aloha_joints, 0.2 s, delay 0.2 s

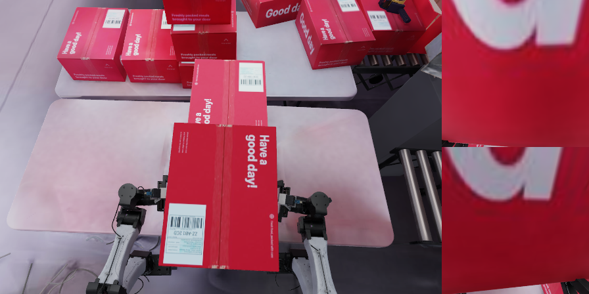R joints -3 49 37 12 -82 -9, 205 -152 341, 19 98 0, 97 -19 16, 95. L joints -5 60 40 23 82 6, 219 121 338, 4 -100 1, -99 -4 -16, 95. Camera -17 0 1248, 42 -1 -91, -1 -100 1
[-0.095, 1.048, 0.696, 0.406, 1.438, 0.107, 1.00, -0.056, 0.857, 0.647, 0.212, -1.431, -0.165, 1.00]

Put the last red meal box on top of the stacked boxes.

[-0.112, 1.110, 0.825, 0.514, 1.381, 0.015, 1.00, -0.062, 0.943, 0.747, 0.376, -1.396, -0.122, 1.00]
